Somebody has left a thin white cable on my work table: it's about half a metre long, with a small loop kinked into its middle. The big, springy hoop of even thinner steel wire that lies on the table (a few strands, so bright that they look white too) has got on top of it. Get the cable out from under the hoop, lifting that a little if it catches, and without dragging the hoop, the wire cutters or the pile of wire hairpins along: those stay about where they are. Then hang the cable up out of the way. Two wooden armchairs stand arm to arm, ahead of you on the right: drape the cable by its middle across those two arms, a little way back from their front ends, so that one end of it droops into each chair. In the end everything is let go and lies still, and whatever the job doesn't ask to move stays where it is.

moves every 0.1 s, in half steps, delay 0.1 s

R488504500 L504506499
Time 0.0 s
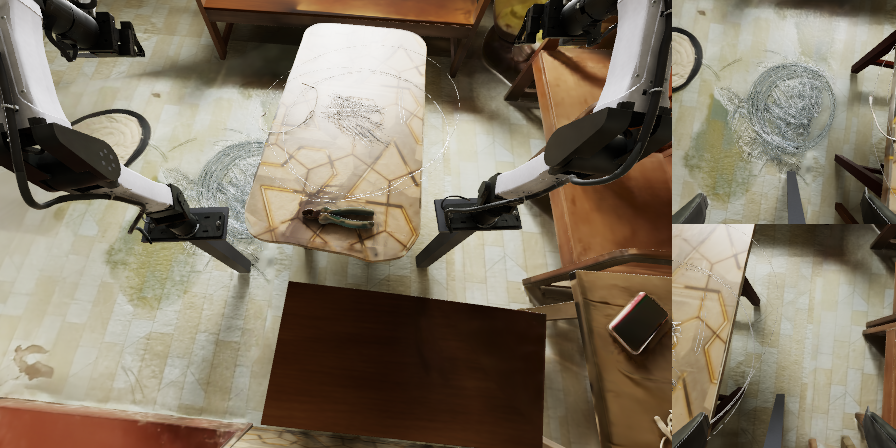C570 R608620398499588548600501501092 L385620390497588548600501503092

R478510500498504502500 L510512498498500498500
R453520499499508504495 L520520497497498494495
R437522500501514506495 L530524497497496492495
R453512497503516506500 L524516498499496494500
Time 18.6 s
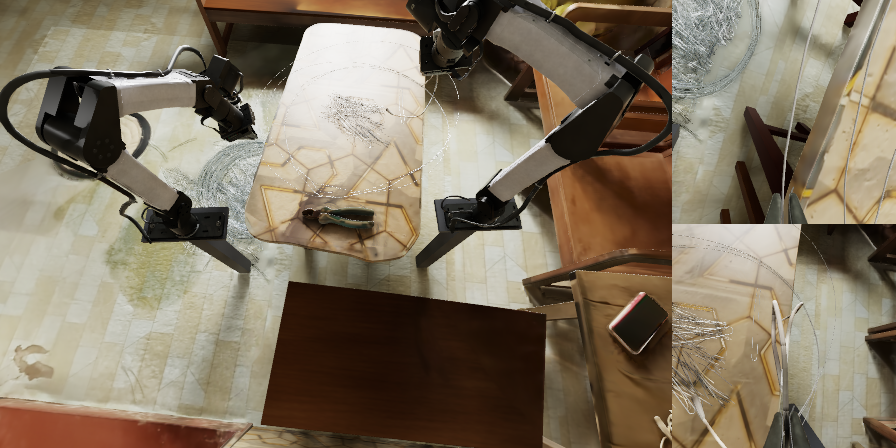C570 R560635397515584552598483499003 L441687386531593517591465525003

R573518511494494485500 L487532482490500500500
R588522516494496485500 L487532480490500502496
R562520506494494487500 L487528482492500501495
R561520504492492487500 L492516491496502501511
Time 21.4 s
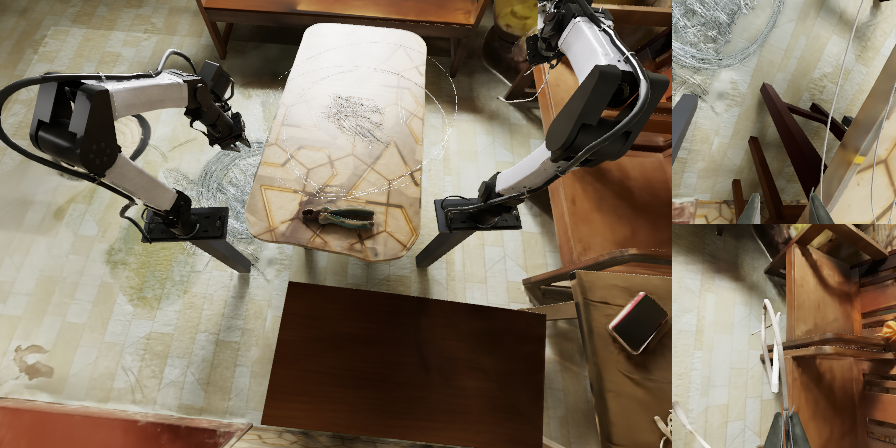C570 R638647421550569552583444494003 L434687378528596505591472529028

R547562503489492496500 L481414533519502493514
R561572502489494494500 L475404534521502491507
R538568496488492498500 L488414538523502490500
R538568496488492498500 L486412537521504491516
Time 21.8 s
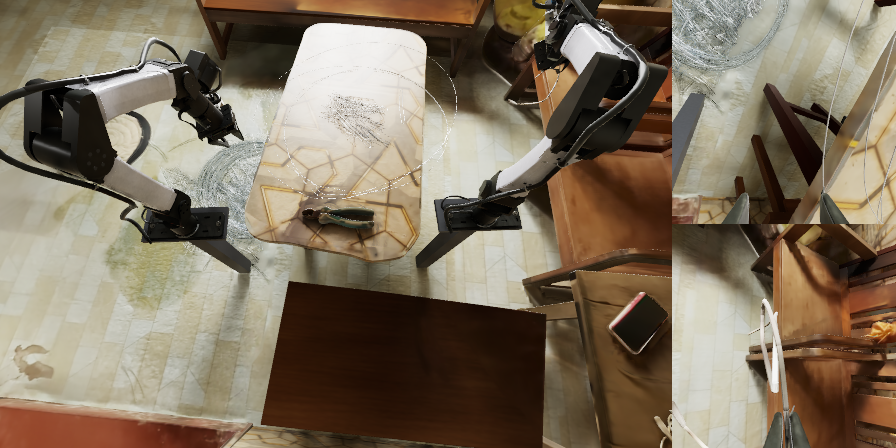C570 R648652424555566551579439494003 L429680378527596506591472530041

R547564501491492497500 L476410530517504491516
R559574503489494496500 L467400534521504491508
R538570494486492500500 L481412535523504490500
R536568496488492498500 L479412532523506490516
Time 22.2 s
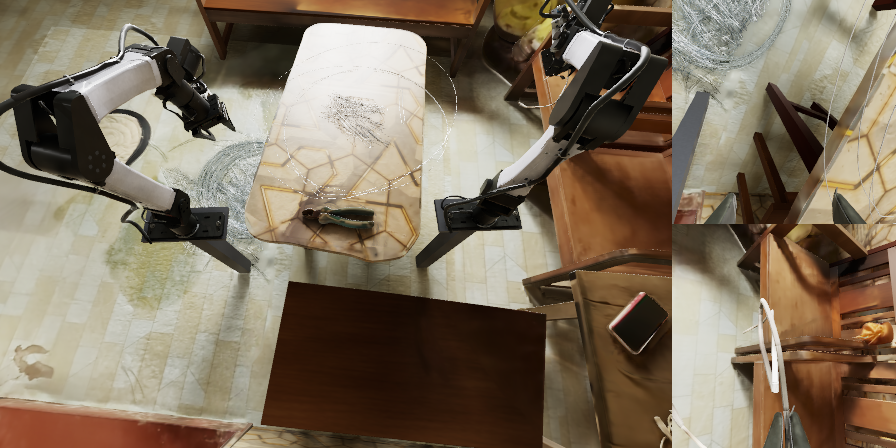C570 R658658426559563550576435494003 L423672379528596505591472531057

R545564501491492495500 L472408527521506493516
R559574501491494495500 L464400528521504493508
R537572492488494500500 L478414530523506492500
R536570494488492500500 L478418528523506494514
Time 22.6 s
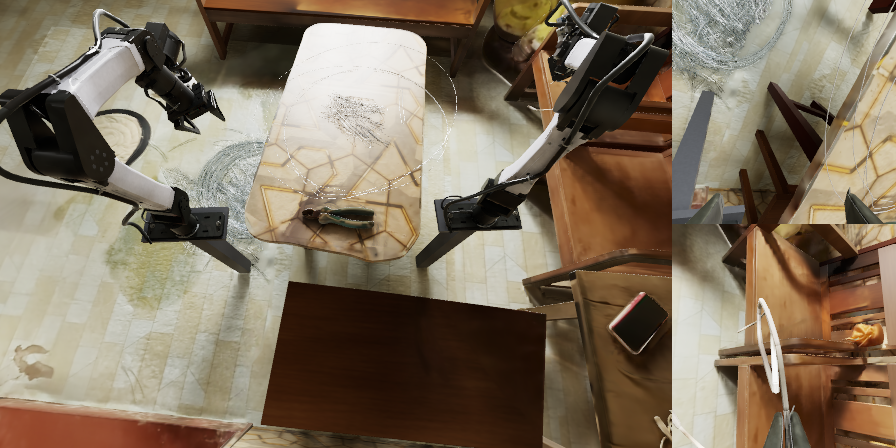C570 R668663428563560550571430493003 L417665380529596505591471531072

R543564501491492497500 L473416523521506495514
R557572503491494495500 L465408524521504495507
R538560500490494500500 L477424524521504495500
R539550506493492497500 L485438523519506495506
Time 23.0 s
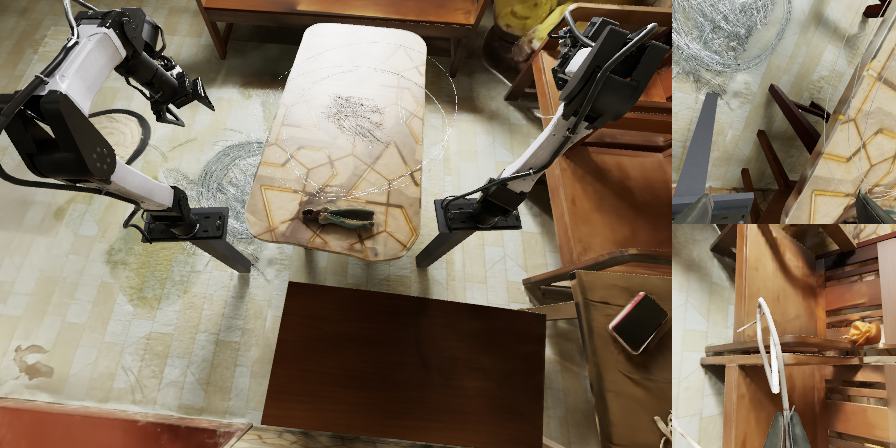C570 R677672428566558548568427495003 L412657381529595507591470530086

R552536518499492492500 L491446518515504495506
R568542520499494492500 L487444518515504495500
R546540509495494497500 L491450520517502495500
R546538511497494496500 L497456519518502497500
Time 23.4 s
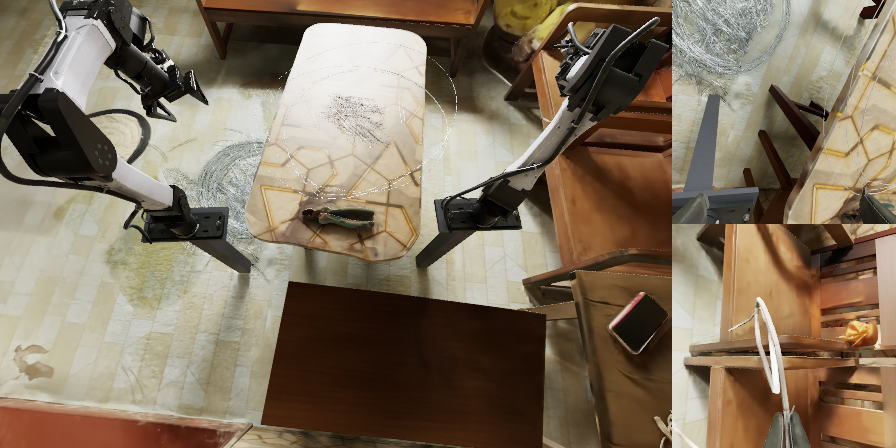C570 R687679430569556547564424496003 L409653381530595507591469529091

R553534518501492492500 L503462516516502497500
R568542521500494490500 L503462516516502497500
R546542509495494497500 L503462516515502495500
R542542509495492497500 L503462516515502495500
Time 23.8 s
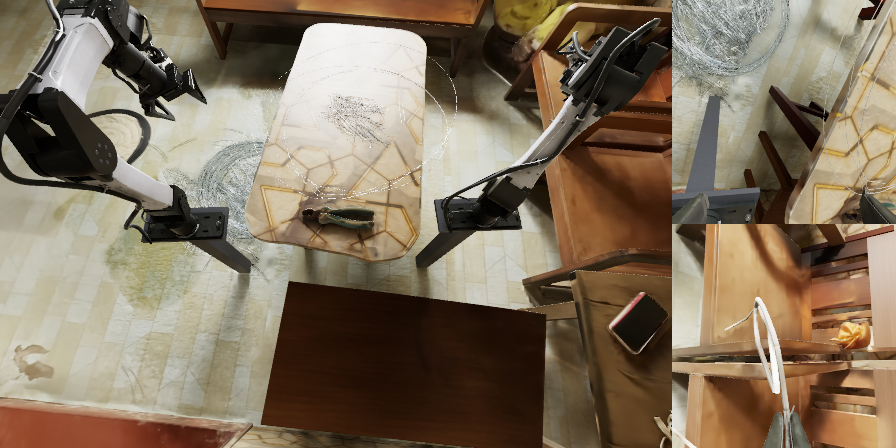C570 R697684432572551547560420496003 L409652382530595508591469528091

R545530515499492494500 L502470512512500496500
R549532516501494494500 L501480504508500499500
R533534507498494498500 L500486500
R526530508498494500500 L500490500
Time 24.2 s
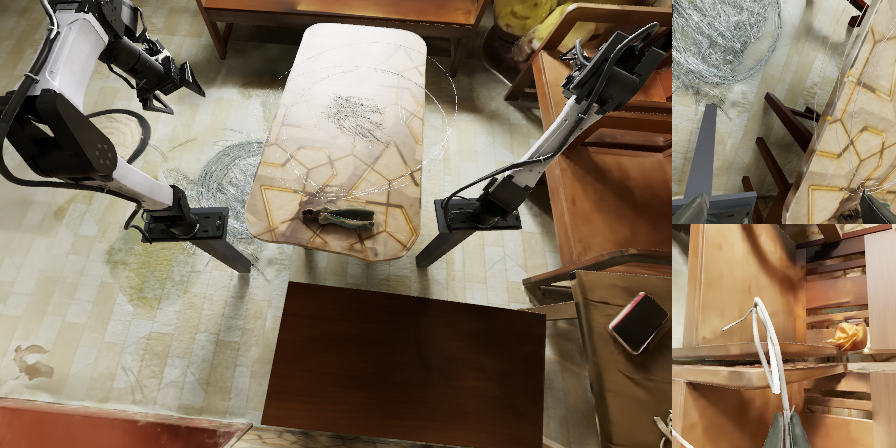C570 R704688434574548546556417496003 L409649383532594512591466526091

R524520510500492498500 L500494500
R524518510502494498500
R521522505500494500500
R517522503498494500500
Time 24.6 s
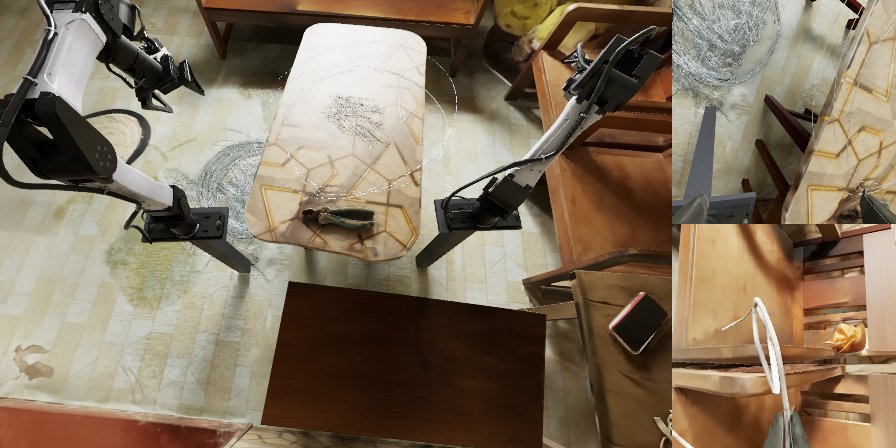C570 R708690435575547546554416496003 L409648384532594514591466525091

R511518504500494502500
R511516504500494502500
R513516506500494500500
R515518506500494500500
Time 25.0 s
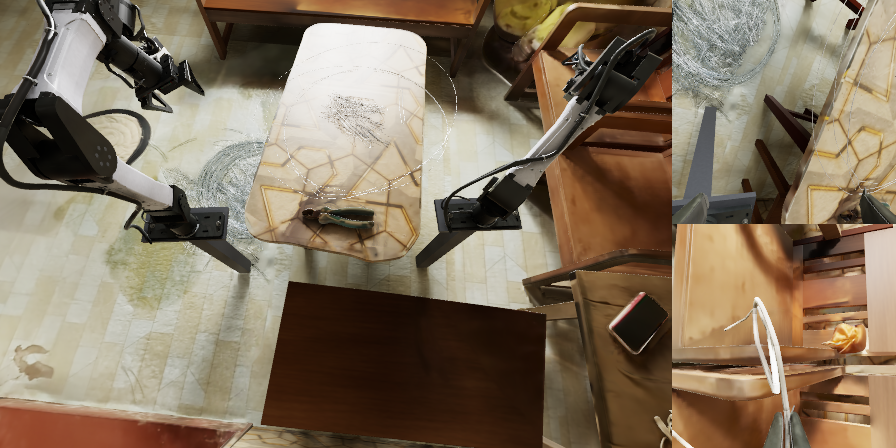C570 R711692435576546546553415497003 L409648383532594514591466525091

R511520502500494502500
R506516501500494502500
R502512502500494502500
R502510502501494504500
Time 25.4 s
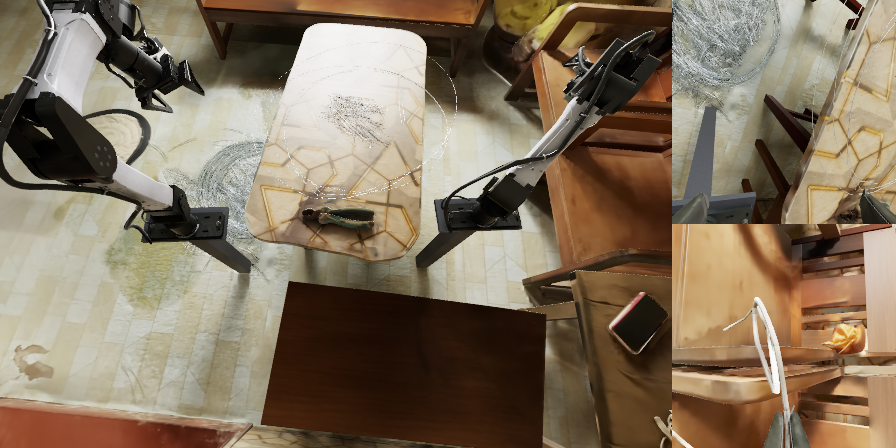C570 R712693436576545546552415497003 L409648383532594514591466525091

R500512502501494504500
R500512502501494504500
R500512500
R500510500
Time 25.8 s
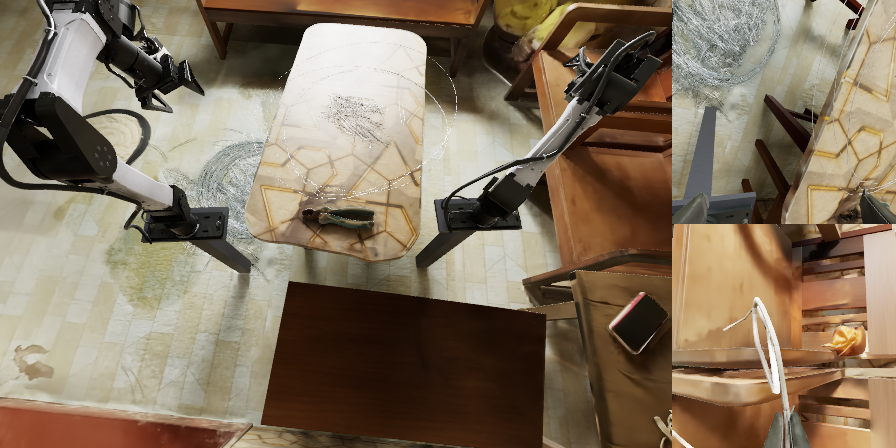C570 R712693436575546547553415497003 L409648383532594514591466525091

R498504502
hold
hold
hold
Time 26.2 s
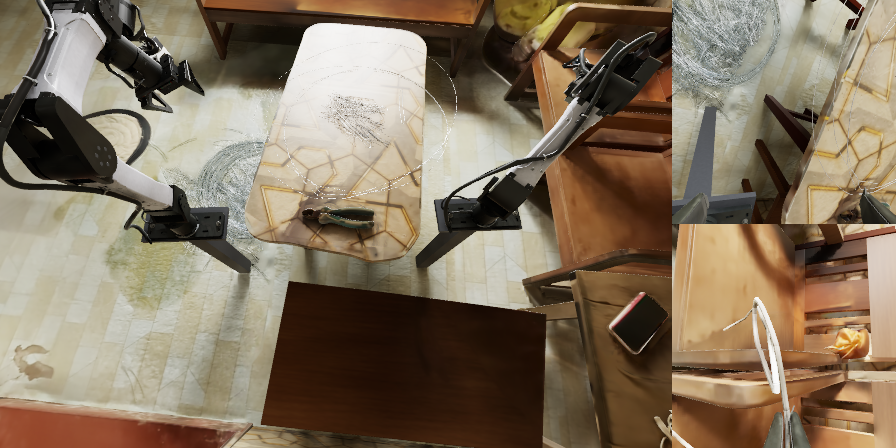C570 R712694436574546548553416498003 L409648383532594514591466525091

hold
R502502498498500498500
R506502497495498497500
R514502496489494492500
R521500495484492488500
R529502491479488485500
R535504488475486484500
